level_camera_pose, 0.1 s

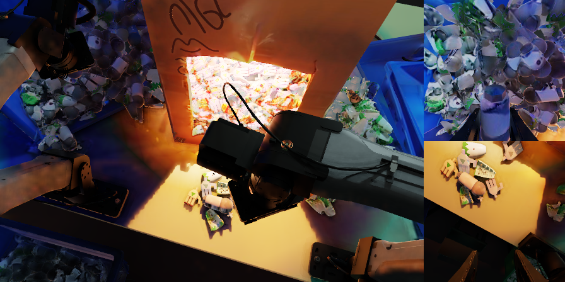R 81 546 137, 0 100 3, 95 -1 32, 43. L -309 530 445, -28 80 53, 91 4 42, 32. Camera 717, 0 90 43, 100 0 0
R520637284500600503595499532043 L423633361472580553591504542032

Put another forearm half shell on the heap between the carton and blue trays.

R512639283501600500594499535043 L419633369470579554591507540028
